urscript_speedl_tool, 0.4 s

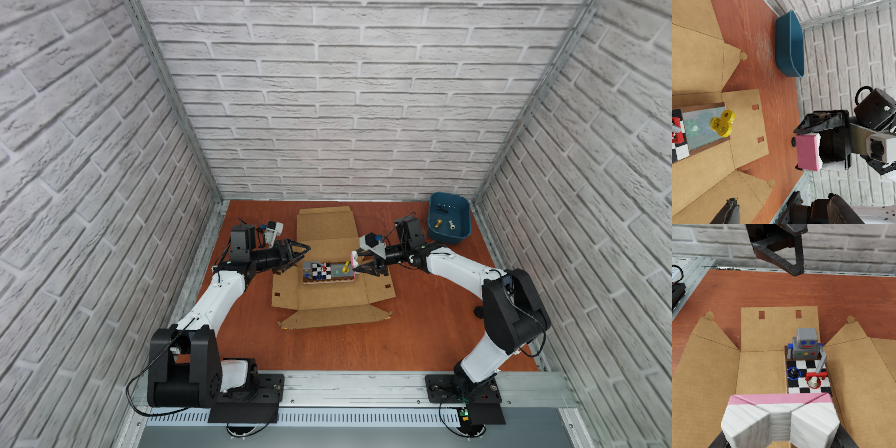R 71 721 438, -93 37 0, -1 -3 100, 49. L -91 683 445, 85 34 40, 41 -91 -9, 47. Camera 901, 1 78 63, 100 -1 0

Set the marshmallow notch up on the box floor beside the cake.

speedl(in_tool([-0.068, -0.040, 0.011, -0.01, -0.73, -0.02]), a=5) # right
rq_move(131) # right
speedl(in_tool([0.023, -0.052, -0.093, 0.61, -0.04, 0.34]), a=5) # left
rq_move(127) # left
